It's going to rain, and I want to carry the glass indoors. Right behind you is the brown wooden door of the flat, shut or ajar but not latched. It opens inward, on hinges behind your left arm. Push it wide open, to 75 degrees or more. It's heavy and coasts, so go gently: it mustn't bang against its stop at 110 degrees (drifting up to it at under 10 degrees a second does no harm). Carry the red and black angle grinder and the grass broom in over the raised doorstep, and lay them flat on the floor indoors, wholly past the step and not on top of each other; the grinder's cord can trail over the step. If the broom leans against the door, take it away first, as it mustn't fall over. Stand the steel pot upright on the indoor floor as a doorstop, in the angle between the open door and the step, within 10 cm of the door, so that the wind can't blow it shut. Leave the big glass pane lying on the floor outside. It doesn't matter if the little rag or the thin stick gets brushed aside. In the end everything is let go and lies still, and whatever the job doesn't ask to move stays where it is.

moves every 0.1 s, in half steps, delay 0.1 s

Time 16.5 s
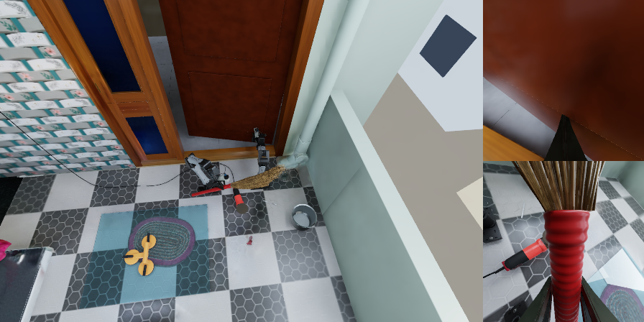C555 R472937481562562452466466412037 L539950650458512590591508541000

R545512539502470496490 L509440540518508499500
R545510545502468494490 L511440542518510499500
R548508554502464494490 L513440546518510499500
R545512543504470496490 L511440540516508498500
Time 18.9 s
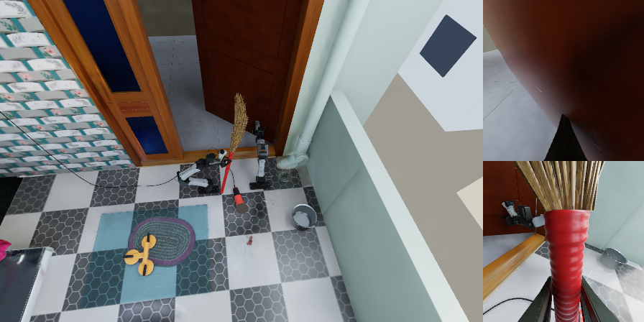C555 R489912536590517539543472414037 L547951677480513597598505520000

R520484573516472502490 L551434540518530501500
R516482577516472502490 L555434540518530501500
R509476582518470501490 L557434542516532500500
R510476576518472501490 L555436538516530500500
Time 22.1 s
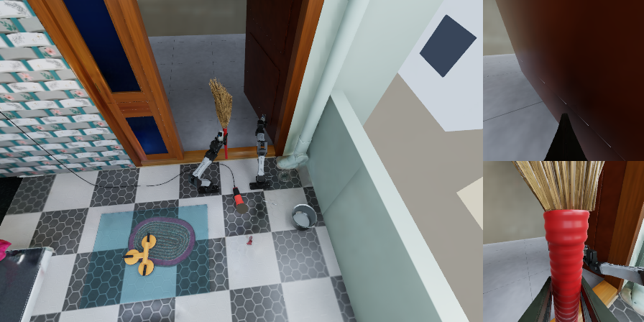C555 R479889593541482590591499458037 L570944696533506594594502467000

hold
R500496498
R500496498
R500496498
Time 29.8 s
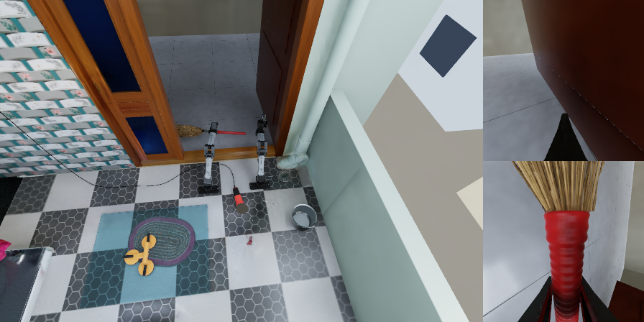C555 R436983686472571565502433574037 L570944697533506594594502466000

R474606511492484492490
R478592505494488494490
R484578502494492498490
R486568496492494500490
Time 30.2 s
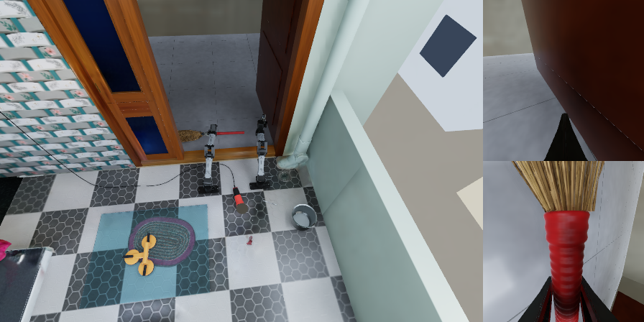C555 R433995690472572563493433574037 L570944697533506594594502466000

R486570492490496502490
R486578490488496504490
R486572486486496504516
R487564480484496504516
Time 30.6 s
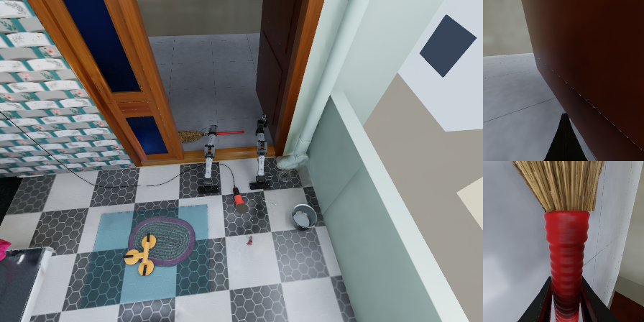C555 R433998692472571565492431572037 L570944697533506594594502466000

R487552482486496504514
R487548482488496504500
R487550482488496504500
R487554478484496504500
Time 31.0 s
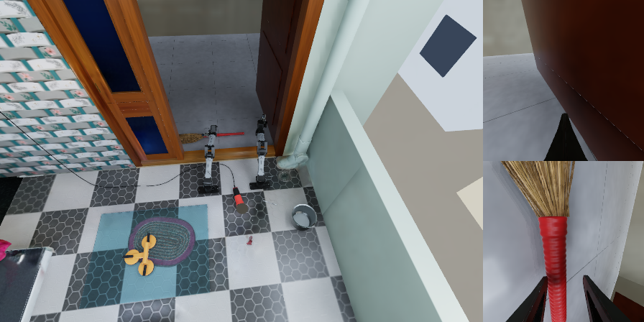C555 R432998692472570565492430571051 L570944697533506594594502466000

R489548476484496502513
R491538478486498502513
R497524482490498502520
R499514482492500500514
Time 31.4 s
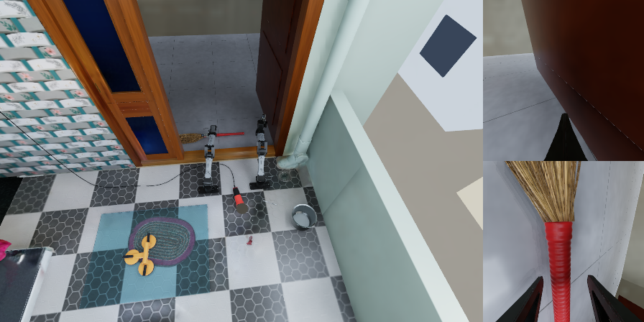C555 R431999691471572563492433573067 L570944697533506594594502466000

R500498484492500500507
R502480484
R502450490
R502424496
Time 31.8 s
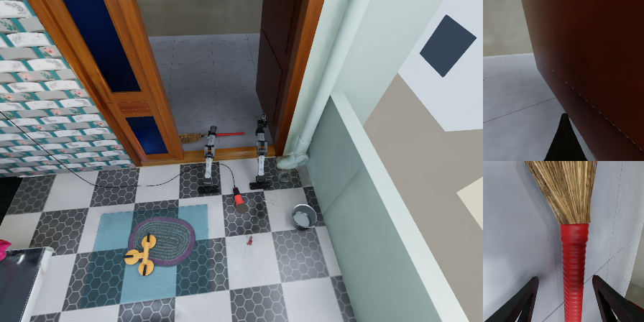C555 R431999688470576558492438578078 L570944697533506594594502466000

R502414498508500498500
R504404504512500498500
R504414504512500498500
R504424506514500498500
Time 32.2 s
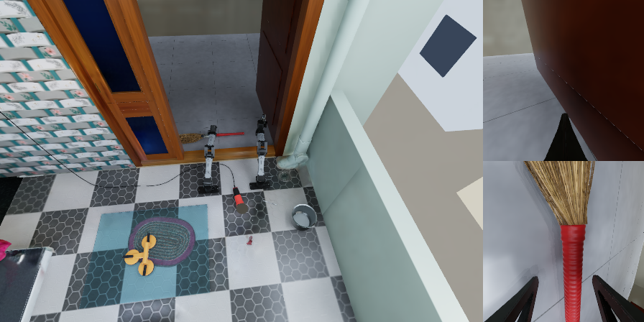C555 R431999686470577556492440579078 L570944697533506594594502466000

R504434506512500498500
R504444504510500498500
R504452502508500500500
R502452502508500500500
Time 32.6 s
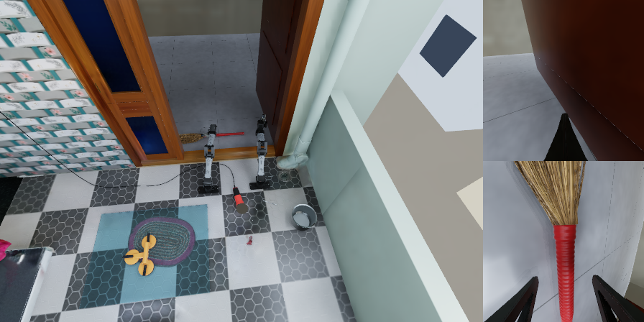C555 R431997687470576557492438578078 L570944697533506594594502466000

R502456500506500500500
R502470500
R502488498
R502502500
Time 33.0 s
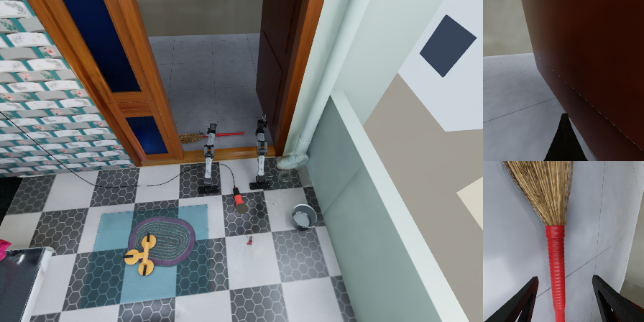C555 R431991687470574560492435576078 L570944697533506594594502466000

R502504500
hold
hold
R500504502
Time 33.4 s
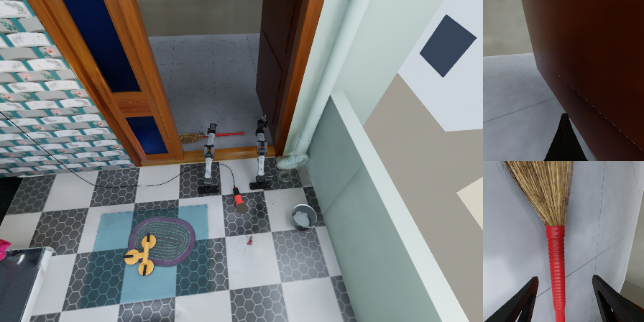C555 R431991687470574560492435576078 L570944697533506594594502466000

R500506500
R500510500
R500512500
R500512500
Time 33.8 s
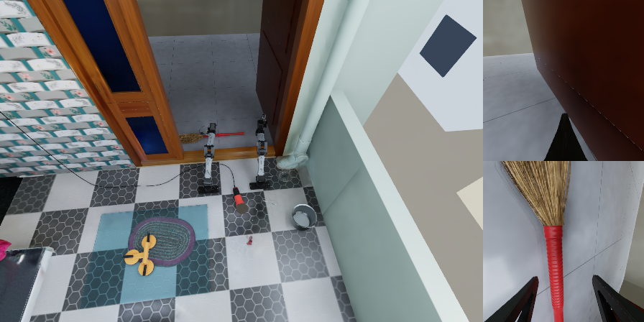C555 R431990687470574560492435575078 L570944697533506594594502466000

R514506484492514504500 L501496472492500504518
R529500469484526509500 L500492444482500507518
R541492455480538513507 L501484416480500511530
R554466452482548515507 L503452400488500514519
R564452450484554515507 L503438396492502516527
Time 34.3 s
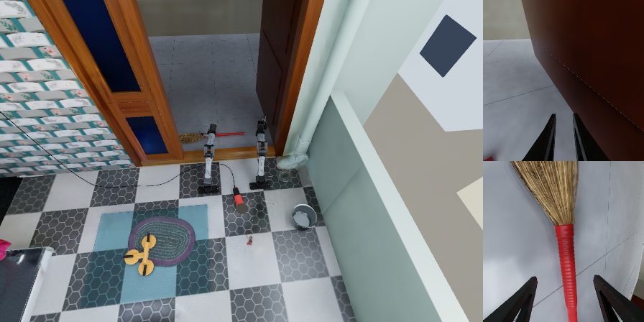C555 R432994682471578556501442582082 L570949690533521592594499467030

R566454448484556515500 L507452398492504516519
R564466442482556515506 L509472398490504516527
R560478436480556515500 L511488398486504516518
R560482434482558515500 L513490398486504514509
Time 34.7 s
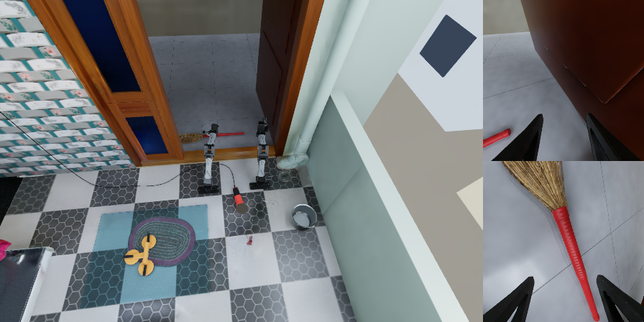C555 R440988673478581555525450583090 L570943675531531590594501467066

R560478434484558515500 L513486400490506514500
R560476432486558514500 L513484400492506514500
R560476430486558514500 L513488398490506514500
R558478426486560514500 L515492398490506512500
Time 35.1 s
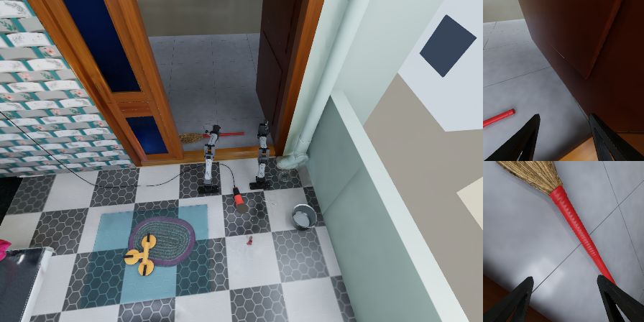C555 R449985660486585551552462576091 L571942658531542585594503465071

R558480424488560514500 L513496400490506512500
R556484422488560512500 L513498400492506512500
R556484422490560512500 L513500400492506512500
R556486422490560512500 L513504400490506512500
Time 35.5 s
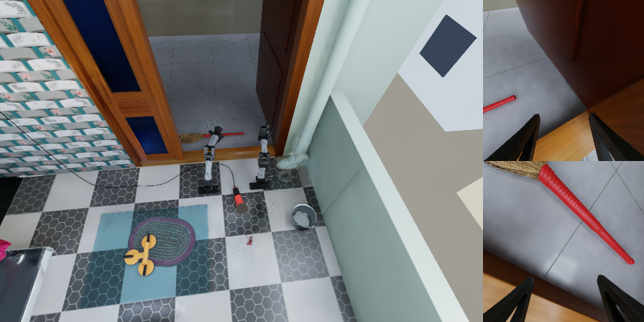C555 R455982648494587549573471562091 L573941644530550581593504463071

R557488420490560512500 L513504402490506512500
R557490418490560512500 L515508402492506512500
R555492418492560510500 L519510405492508510500
R553492416492560510500 L521514405490510510500
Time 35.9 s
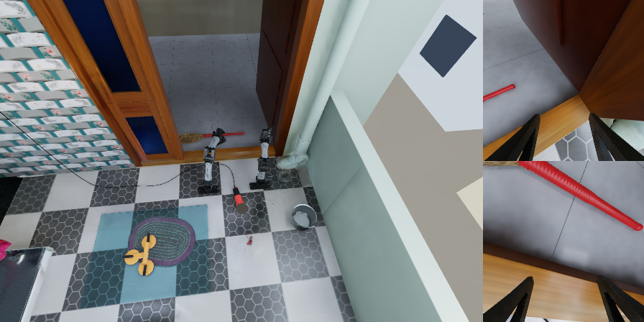C555 R462980635500589545588479541091 L575940629530557577592505461071

R551494416494560510500 L523514407490510508500
R551496416494560508500 L529516407490512508500
R551498414494562508500 L533518409492512508500
R551498412494562508500 L537518413492514506500
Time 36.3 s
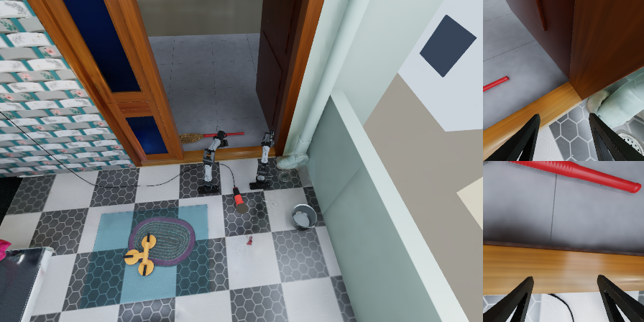C555 R467978622507591542597485517091 L580941615532562572589506455071

R551500412494562508500 L537522413490514506500
R549500411496560506500 L539524415488514504500
R547502413496560506500 L539526417486514504500
R545502411496560506500 L539526419486514504500
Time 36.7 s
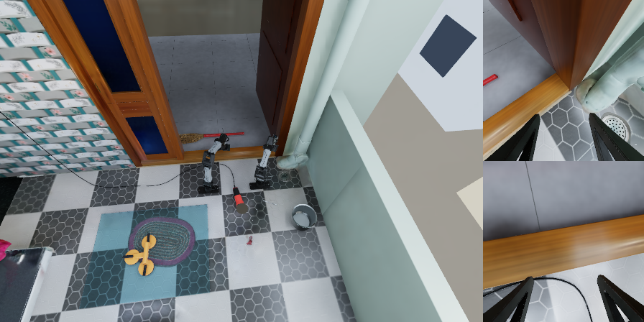C555 R473977609513592538599490489091 L588942603537567565584506446071

R545504411496560506500 L539526419488516504500
R541506415496558504500 L534526423488516502500
R536506425496552502500 L528524431488512502500
R530506435496544502500 L522524443490510502500
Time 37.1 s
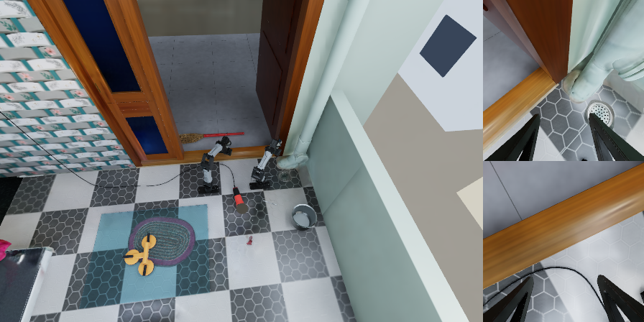C555 R476976599518592533594494466091 L594943593543570557578504438071

R522508451496532500500 L511522460492506502500
R519510457496528500500 L507520466494504504500
R517510459496524500500 L507522466492504504500
R517510457496524500500 L507520466494506504500
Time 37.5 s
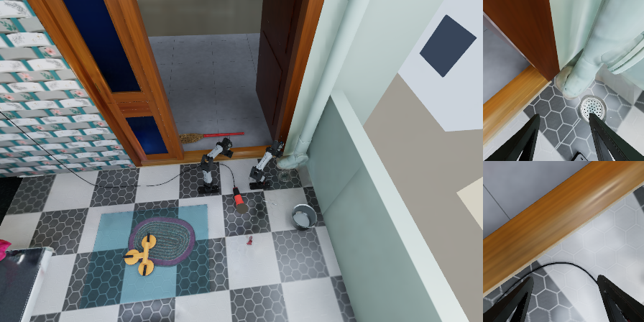C555 R479976593521593531588496452091 L598944587545573552575502433071

R515508460494522498500 L503516470494504502500
R515508462494520498500 L503516472496504502500
R515510464494518498500 L503514472496504502500
R515510462494518498500 L503514472496504502500
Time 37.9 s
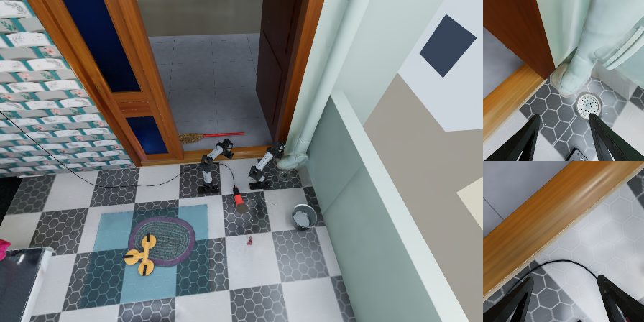C555 R480976590523593529584497446091 L600945584546574549572501431071

R513510462494518498500 L501516472496504502500
R511510468494516498500 L499514478
R509510472494512498500 L496514484
R509510476494510498500 L494516488
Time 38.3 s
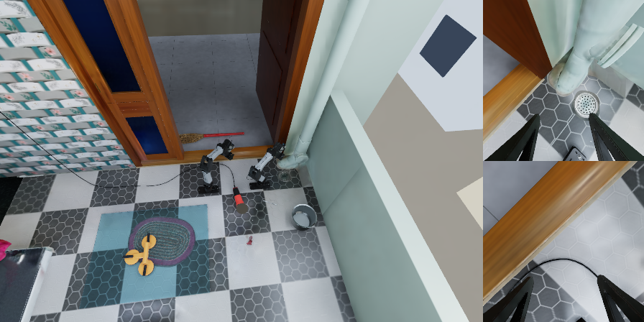C555 R480976588523593528582497443091 L601945582547574548571500430071

R507510478494508498500 L492516488
R507510478494508496500 L494516488
R507510478494508496500 L494516488
R507508482496506496500 L494514490
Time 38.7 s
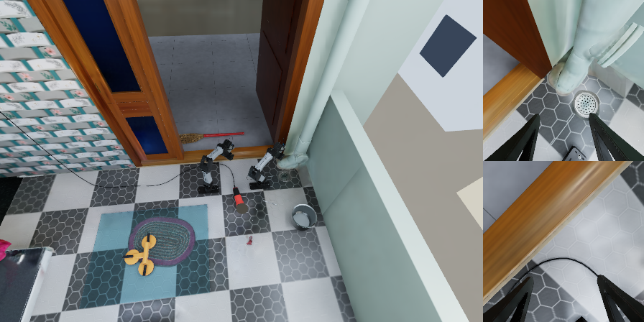C555 R480977587524593527581496441091 L601945582547574548571500430071

R506504490 L496510494
R504502496 L498504496
hold
hold
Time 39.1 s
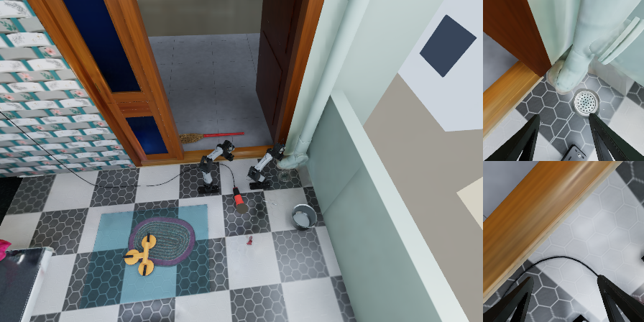C555 R481977585526593525580494440091 L601946581546575547571500430071

hold
hold
R511498478502516502500 L515504474494508502500
R519498453502532504500 L528508449490516504500
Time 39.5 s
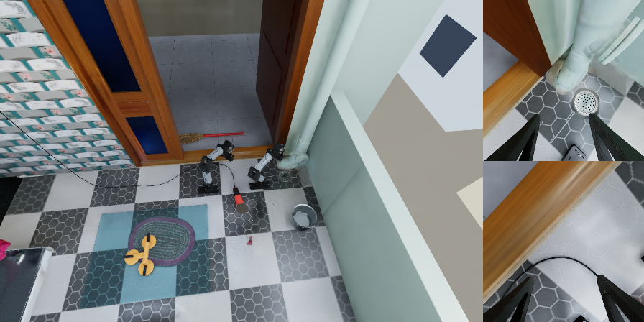C555 R481977585526593525579494439091 L601947580546575547571501430071

R526498435502544504500 L538506433490520502500
R524500429502548504500 L542502433490518500500
R522502427502550504500 L540500431490518502500
R522504427500552506500 L538498433490516502500
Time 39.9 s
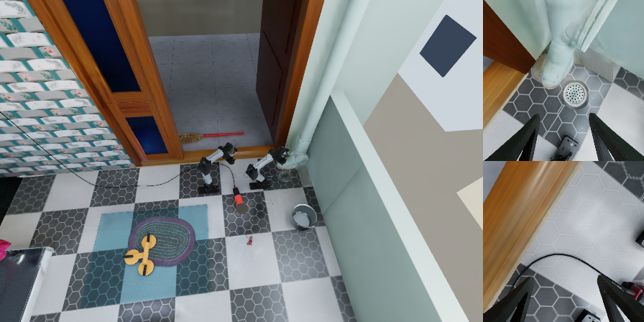C555 R485977575530593521564496423091 L607949568550580535560497420071

R522504427500552506500 L540496435490516502500
R522504429502552504500 L542492435490514502500
R518504429502550502500 L542488435492514500500
R518504429502550502500 L544484435492514498500
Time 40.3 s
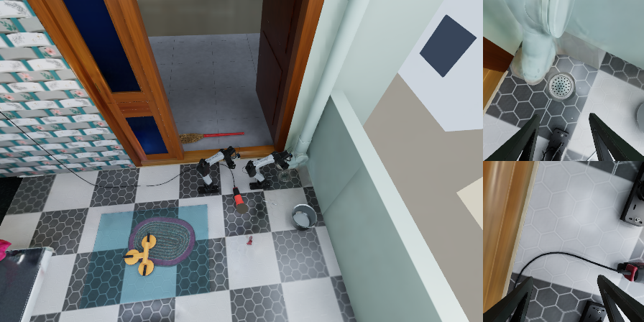C555 R488977564533593513540498408091 L613952555549584522549494413071

R516504428502550502500 L542482433492512500500
R516506428500552504500 L542484431492512500500
R514506428500552504500 L542484431494512500500
R516506430500552502500 L542484431494510500500
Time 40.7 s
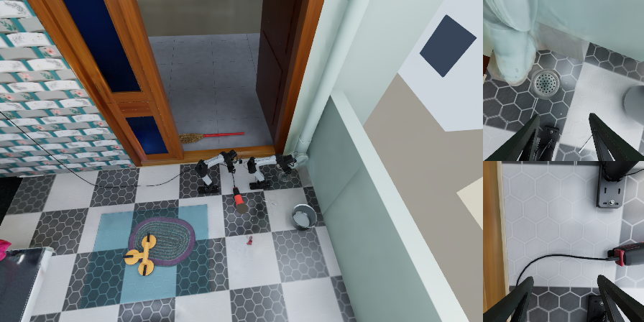C555 R491977553536593505513500401091 L619953542549587512538492408071

R512506430502550500500 L540484429494510500500
R512504430502550500500 L540486429494510498500
R510504428502550500500 L538486427494508498500
R510504430500550500500 L540486425496508498500
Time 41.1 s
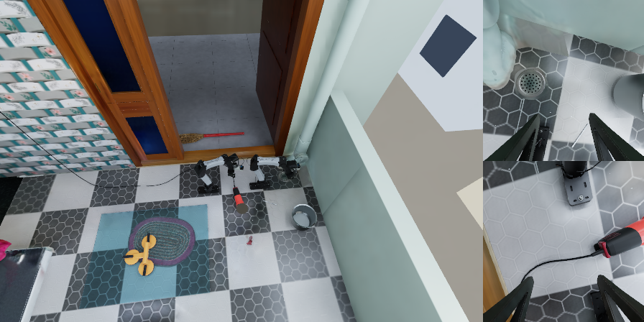C555 R493977542537593497485502401091 L624954529546589505529490405071

R508506430500550502500 L540486423496506496500
R508504430500550500500 L540486423496506496500
R506504430500550500500 L542486423494506494500
R504506430500550500500 L544484421494506494500
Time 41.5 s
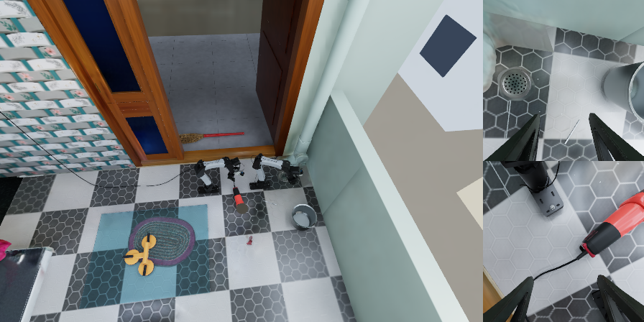C555 R496977532536593488459504409091 L627955515543590500521490403071

R502506430500550500500 L541488419494506494500
R502506428502550500500 L539488415494504492500
R502504430502550498500 L537490415494504492500
R500506430500550498500 L537490415496504492500
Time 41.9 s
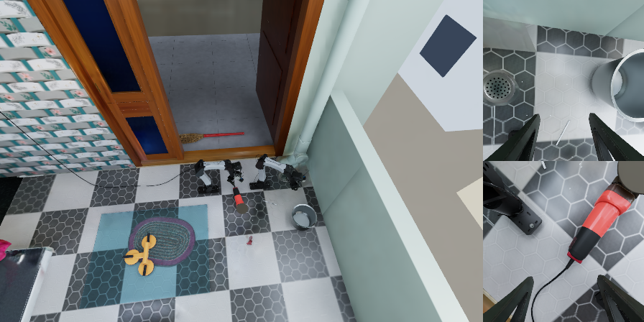C555 R497977520533592479433507426091 L631957500543590495514488402071

R500506432500550498500 L535490415496502492500
R502506430500550498500 L535492413494502492500
R502508430500550498500 L533494415494502490500
R504508434500546496500 L531494417494502490500
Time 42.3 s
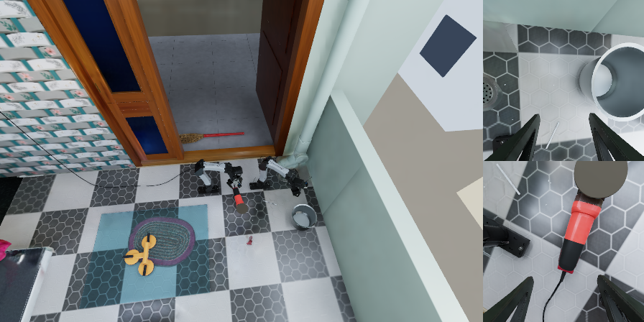C555 R497978509528592472415510448091 L633958486543590492509487401071

R505506454500532498500 L526492443496500492500
R505512460500526498500 L528496451494498492500
R507518464500522500500 L529498455494498492500
R505520464500522502500 L530502451496498492500
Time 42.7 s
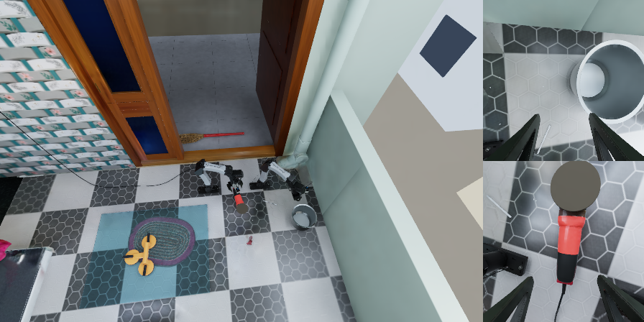C555 R498978503527591468409514462091 L634960479544589491507486401071

R499522476500514506500 L525498463496498494500
R501526482500510506500 L527500473496498494500
R502526486498506504500 L529498477496498492500
R502528486498506506500 L529502477496500492500
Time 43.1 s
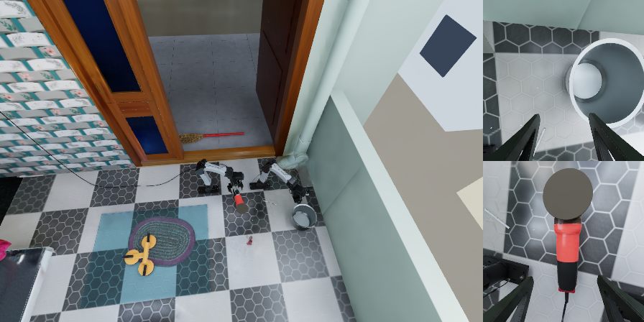C555 R499979499526591466406515469091 L635962474544589490507485401071

R500528486500504506500 L527506481498500494500
R500528486500504506500 L523510483
R500528488500504508500 L520514485
R500528490500502508500 L520516485
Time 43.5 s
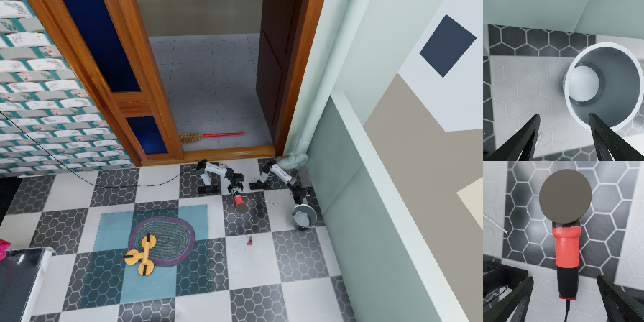C555 R500982497525590465405516472091 L637963472546588489507484402071

R500524492500502506500 L518514487
R498518494500500506500 L514512490
R498514498500500506500 L512508492
R500512498500500506500 L512506492
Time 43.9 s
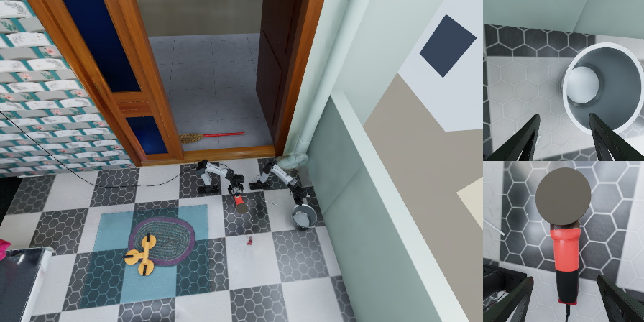C555 R500984496525590465405516473091 L638964471546588489507484402071

R500512498500500506500 L512506492
R500512498500498506500 L512506494
R500510498 L510504496
R500506500 L508500496
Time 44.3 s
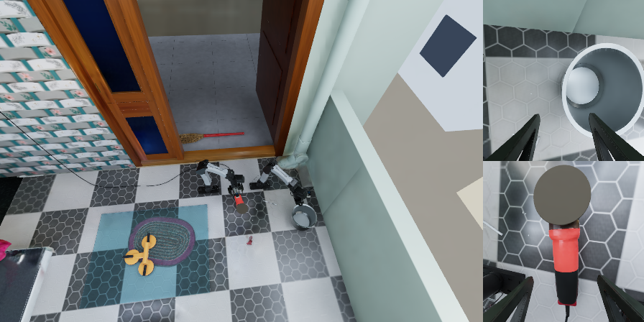C555 R500985496523591465405514474091 L639965471546588489507484401071

L506498498
L504494498
L504494498
L502494498
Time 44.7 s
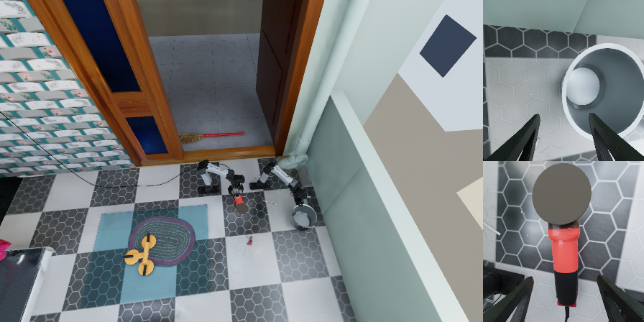C555 R500985496523591465405514473091 L639966471546588490507485401071

L502494498
L502494498
L502494498
L502496498
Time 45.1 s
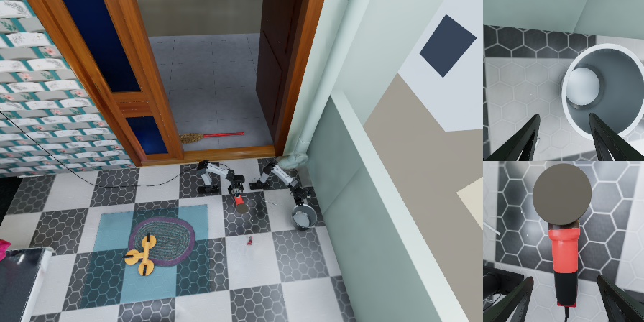C555 R500985496523591465405513473091 L640966471546588489507485401071

hold
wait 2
R502514494 L504512498
R502526488 L508526496
R498534486 L508542498
